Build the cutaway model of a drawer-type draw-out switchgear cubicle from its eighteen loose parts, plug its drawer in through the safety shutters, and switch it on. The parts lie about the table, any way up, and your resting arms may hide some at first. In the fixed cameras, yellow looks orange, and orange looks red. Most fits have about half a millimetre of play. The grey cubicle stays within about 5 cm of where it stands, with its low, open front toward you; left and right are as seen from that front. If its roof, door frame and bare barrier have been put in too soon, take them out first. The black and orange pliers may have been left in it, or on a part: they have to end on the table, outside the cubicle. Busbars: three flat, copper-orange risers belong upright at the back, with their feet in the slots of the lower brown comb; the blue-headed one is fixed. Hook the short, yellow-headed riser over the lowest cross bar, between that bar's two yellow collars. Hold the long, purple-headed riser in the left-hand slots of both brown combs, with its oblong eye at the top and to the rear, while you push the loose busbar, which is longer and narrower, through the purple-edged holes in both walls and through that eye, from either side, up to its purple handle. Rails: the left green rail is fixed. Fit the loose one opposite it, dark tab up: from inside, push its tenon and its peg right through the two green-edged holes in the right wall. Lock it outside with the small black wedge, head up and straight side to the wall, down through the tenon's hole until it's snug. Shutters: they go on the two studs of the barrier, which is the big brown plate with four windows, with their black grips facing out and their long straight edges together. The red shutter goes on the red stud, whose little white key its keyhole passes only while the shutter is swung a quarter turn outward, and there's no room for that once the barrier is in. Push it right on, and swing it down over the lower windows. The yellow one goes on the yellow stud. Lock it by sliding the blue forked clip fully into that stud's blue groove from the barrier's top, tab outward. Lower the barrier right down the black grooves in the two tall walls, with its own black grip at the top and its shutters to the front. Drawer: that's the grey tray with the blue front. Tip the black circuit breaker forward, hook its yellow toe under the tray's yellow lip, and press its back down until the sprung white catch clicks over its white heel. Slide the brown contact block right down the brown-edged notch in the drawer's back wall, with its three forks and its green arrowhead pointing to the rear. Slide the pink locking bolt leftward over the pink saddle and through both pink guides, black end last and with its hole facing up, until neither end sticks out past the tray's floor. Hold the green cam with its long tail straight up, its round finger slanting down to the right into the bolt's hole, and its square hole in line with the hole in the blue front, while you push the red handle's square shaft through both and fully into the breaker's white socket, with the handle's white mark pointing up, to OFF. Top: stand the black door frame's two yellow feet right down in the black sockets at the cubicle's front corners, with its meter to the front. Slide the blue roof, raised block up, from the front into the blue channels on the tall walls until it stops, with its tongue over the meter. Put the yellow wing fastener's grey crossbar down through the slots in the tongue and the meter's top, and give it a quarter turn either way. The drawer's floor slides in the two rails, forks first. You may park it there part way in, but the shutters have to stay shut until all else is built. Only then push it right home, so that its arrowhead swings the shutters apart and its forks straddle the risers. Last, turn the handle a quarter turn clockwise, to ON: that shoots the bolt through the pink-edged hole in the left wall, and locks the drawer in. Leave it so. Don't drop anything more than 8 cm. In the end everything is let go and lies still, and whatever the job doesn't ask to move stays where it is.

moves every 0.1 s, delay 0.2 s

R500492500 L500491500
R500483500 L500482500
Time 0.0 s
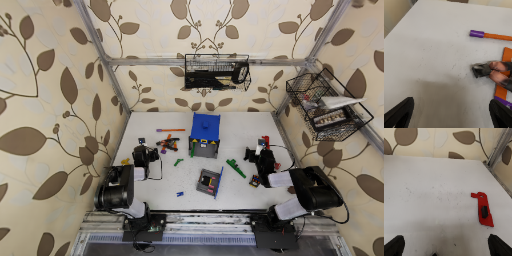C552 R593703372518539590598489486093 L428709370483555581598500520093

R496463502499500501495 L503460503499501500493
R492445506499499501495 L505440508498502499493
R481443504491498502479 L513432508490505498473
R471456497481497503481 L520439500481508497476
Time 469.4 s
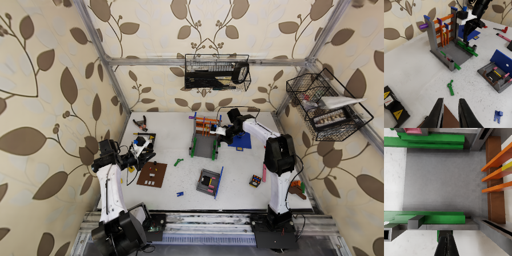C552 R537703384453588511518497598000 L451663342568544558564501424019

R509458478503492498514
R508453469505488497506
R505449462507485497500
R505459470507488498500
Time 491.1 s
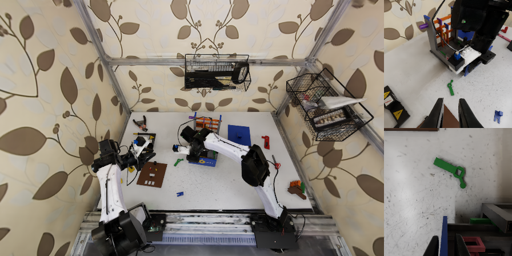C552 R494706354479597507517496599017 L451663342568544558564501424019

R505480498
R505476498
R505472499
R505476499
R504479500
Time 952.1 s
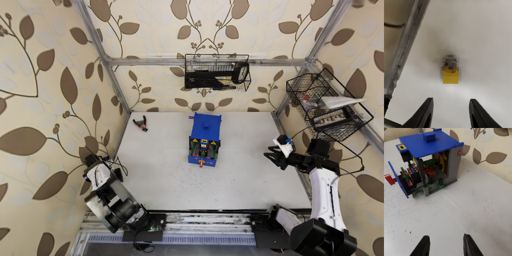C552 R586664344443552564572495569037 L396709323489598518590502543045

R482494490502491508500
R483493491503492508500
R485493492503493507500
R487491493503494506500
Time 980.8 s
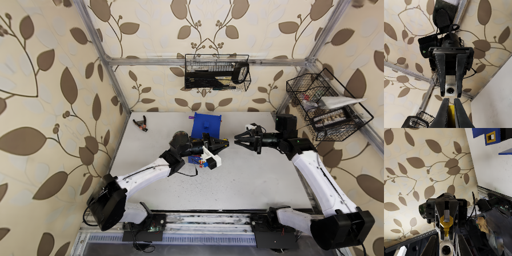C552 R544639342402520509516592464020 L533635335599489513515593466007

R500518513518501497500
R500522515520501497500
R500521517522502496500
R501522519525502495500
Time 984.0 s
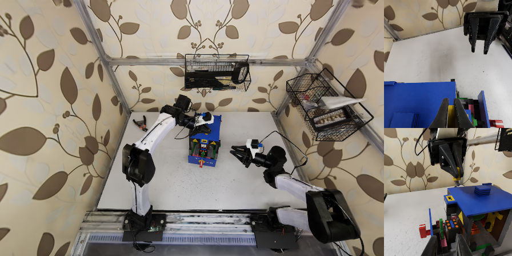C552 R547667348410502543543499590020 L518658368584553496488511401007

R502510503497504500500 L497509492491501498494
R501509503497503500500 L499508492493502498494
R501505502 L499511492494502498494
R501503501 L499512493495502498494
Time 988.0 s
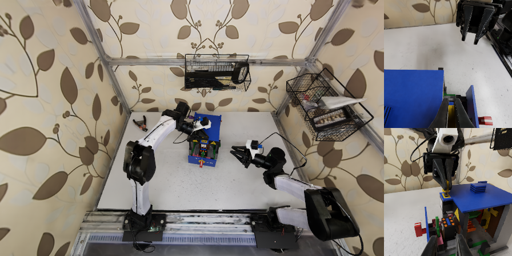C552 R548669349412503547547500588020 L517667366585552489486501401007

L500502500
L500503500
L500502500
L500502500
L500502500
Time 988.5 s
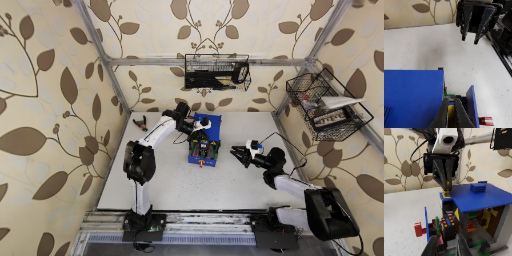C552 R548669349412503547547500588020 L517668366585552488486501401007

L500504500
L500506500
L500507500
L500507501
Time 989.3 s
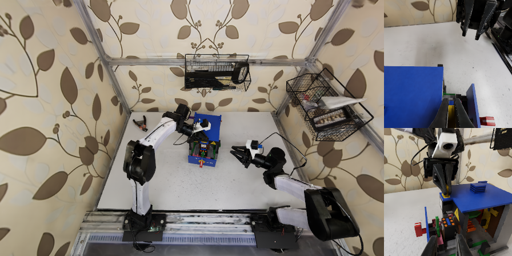C552 R548669349412503547547500588020 L517671366585552488486501401007

L498508500499499503494
L497510500498498504494
L497513500498498505494
L500500500500500500494
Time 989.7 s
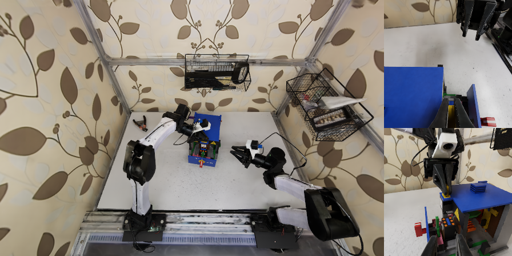C552 R548669349412503547547500588020 L517670366585551488486501401007

hold
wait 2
L501501501501500503514
L502502502502500505500
L503503501501495505500
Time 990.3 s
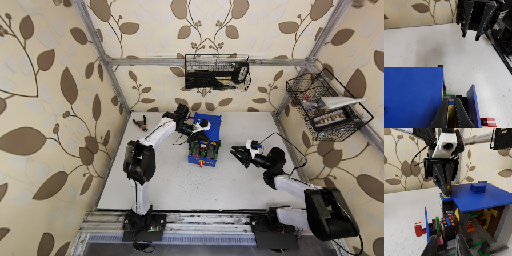C552 R548669349412503547547500588020 L517670366586550488486501401009

L502503501500491504490
L502502500500486503490
L502498502501483502494
L502498506501480502500
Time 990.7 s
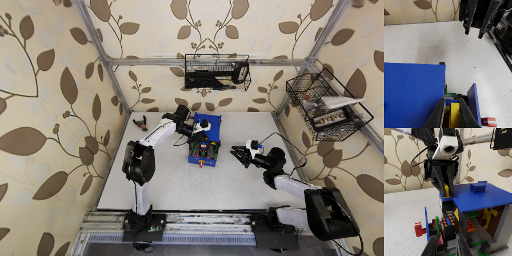C552 R548669349412503547547500588020 L517672366585552493491500400010

L502498509500478502500
L501498509499475501500
L501497509499474501500
L501497510500472500500
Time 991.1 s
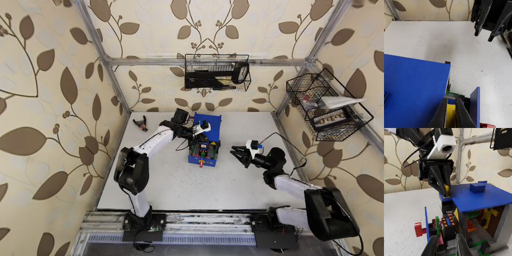C552 R548669349412503547547500588020 L516671366585553509509501400010

L500497510499471500500
L500496510499470499500
L499496510499469499500
L499496510500468498500
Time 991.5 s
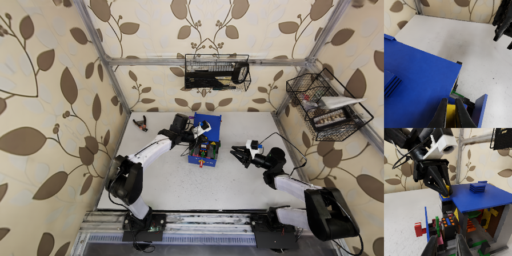C552 R548669349412503547547500588020 L516671367579553530534502406010

L498495510500468498500
L497495509500468498500
L495495509500468497500
L493494509501467497500
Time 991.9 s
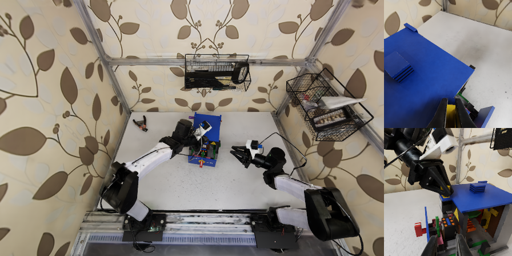C552 R548669349412503547547500588020 L516671367568554550558502419010

L492494508501467497500
L493493509501468497500
L493491510502468497500
L491491509502468497500
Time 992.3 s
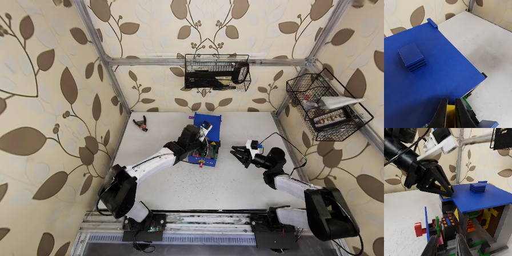C552 R548669349412503547547500588020 L515671367552554566578502437010

L491491509502469497500
L491491509502470498500
L491492509502472498500
L491491508503473498500
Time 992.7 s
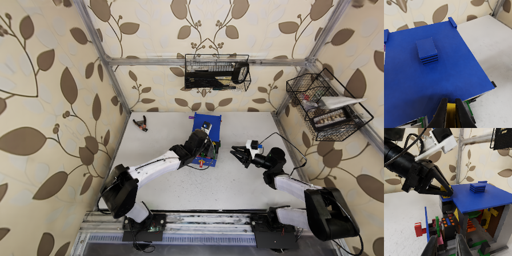C552 R548669349412503547547500588020 L515671367534554577591502459010

L491491507503475498500
L491491506503476498500
L491491506504478498500
L492491506504483498500
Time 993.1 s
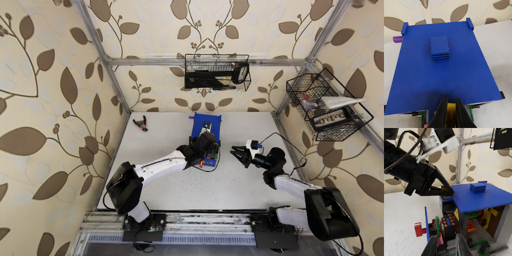C552 R548669349412503547547500588020 L514671367518554582597502478010

L493491505504488499500
L493494505503492499500
L494496505502495500500
L495497505502496500500
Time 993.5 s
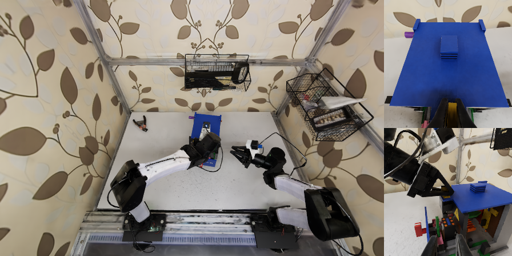C552 R548669349412503547547500588020 L513671367510554584599501487010

L496497504502497500500
L497497503502497500500
L498497503502497500500
L498497503502497500500
L498497503502497500500
L498497503502497500500
L498497503502497500500
L498497503502498500500
L499497502
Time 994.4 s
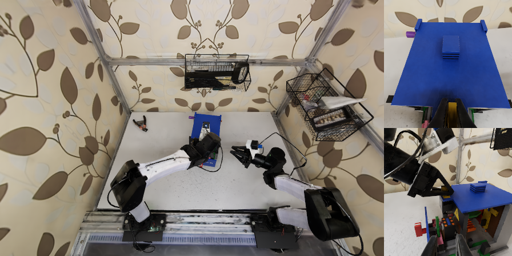C552 R548669349412503547547500588020 L513671367509554584599501488010

L500497502
L501497501
L501497501
L502498501
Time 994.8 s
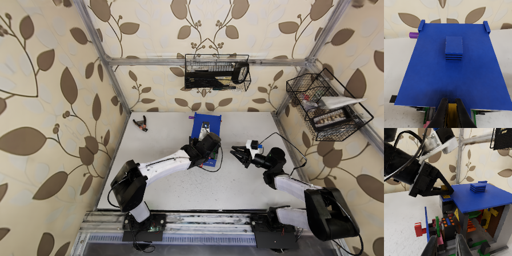C552 R548669349412503547547500588020 L512671367508553584599502490010

L501498501
L501498500
hold
L501499500500500500511
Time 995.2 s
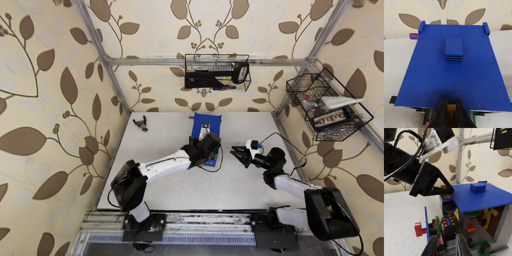C552 R548669349412503547547500588020 L512671367508552585599501490010

L500499500500500500511
L500499500500500500506
hold
hold
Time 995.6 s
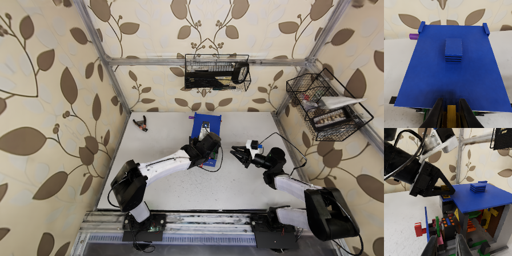C552 R548669349412503547547500588020 L512671367508552585599501490020

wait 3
L501494499501500500500
L502488498501499499500
L501482496
L499480493501498500500
L497484489499499502500
L494487488498501503500
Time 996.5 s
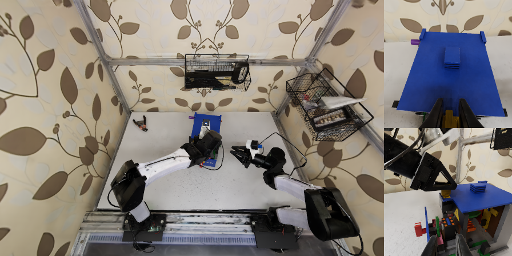C552 R548669349412503547547500588020 L513666368508550586600499491020

L493491490498501502500
L492493492
L494493494
L496493495
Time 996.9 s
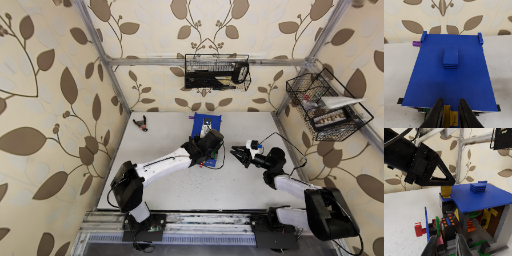C552 R548669349412503547547500588020 L513664366507552585600502490020

L496493495
L496493495
L497493496
L499497497
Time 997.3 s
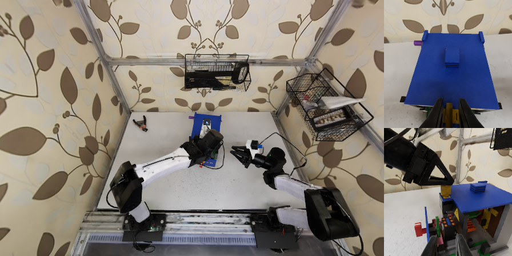C552 R548669349412503547547500588020 L512663365507552585600502490020

L500501498
L501504499
L501503499
L501503500
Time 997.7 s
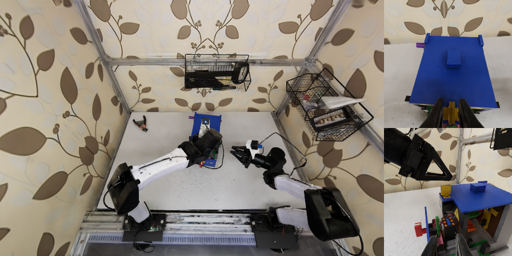C552 R548669349412503547547500588020 L512662365508551585600501490020

L501503500
L501503500
L501503500
L501503500
L501503500
L501503500
L501502500
L500502500
L500502500
L500502500
L500502500
L500502500
L500502500
R508498506499503497500 L504490498
R516497511498506493500 L507477495502500501500
R529491511496510488500 L514475483506500501500
R536487509495512484500 L517478473511500501500
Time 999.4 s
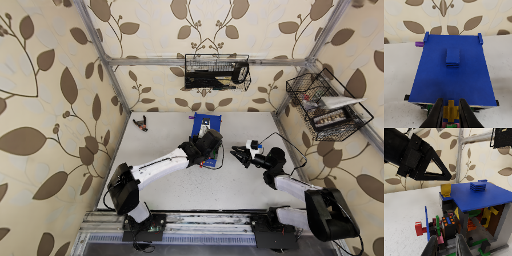C552 R550670350413506549549501587020 L513661364509552585599502489020

R527495503494508487500 L509488478509498502500
R522504491489506487500 L500501481510496500507
R521512482485505488500 L493507482511495498507
R526504476487507487500 L492515478513495497500
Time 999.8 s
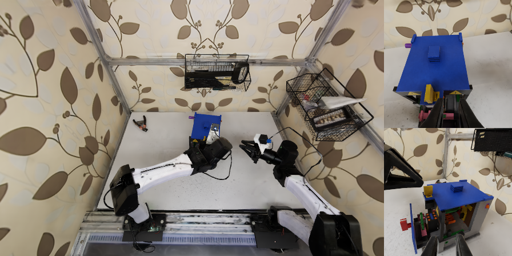C552 R559663352420515558558494581020 L521659354513547587598505483023

R518499481492505490500 L497503484511496496500
R513502474490503490500 L495498485512496493500
R512505468488502491500 L491497484513495491500
R515500461488503490500 L486508477513495493500
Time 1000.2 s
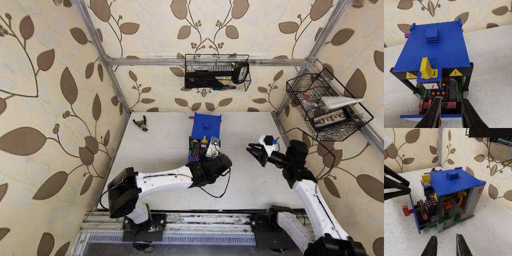C552 R565661346426528561562494578020 L520669347512542590598509483026

R510498468492502492500 L491501483511496493500
R512506482492500494500 L489499485511496492506
R518513495491499496500 L484499485511495491506
R525513504491500496500 L479507479511495492500
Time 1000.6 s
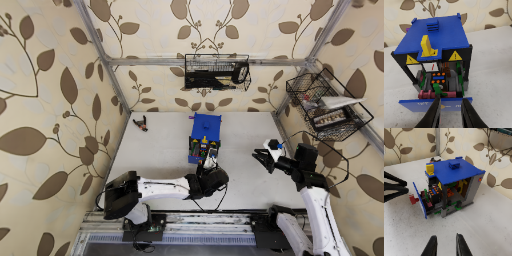C552 R569659337432537563565493575020 L517676339513535593598509483029

R515506502494497498500 L485501484509496493500
R507500498498495499500 L489506491508495492500
R503496496501495500500 L491512495508495491500
R505494499502496501500 L490525493507496493500
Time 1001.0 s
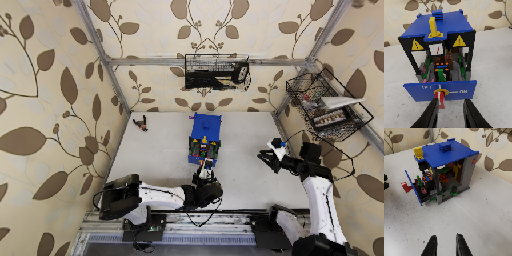C552 R577665340436547560568499573020 L513683332514528595598508483032

R502494500501496502500 L493520495505496496500
R502494501501496502500 L492517497505496495500
R502493501501497502500 L492514499506496493500
R504493501502497502500 L488521498505497495500
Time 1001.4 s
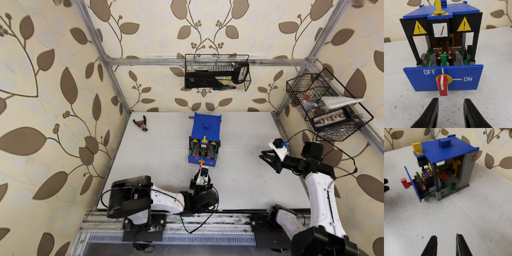C552 R580665340436548559567499574020 L510692329514525596599506484032

R503493501502497503500 L489519498505497497500
R501493500501497503500 L494506500504497495500
R498492499501497503500 L499498507504497495500
R497491499502497503500 L500495512503497496500
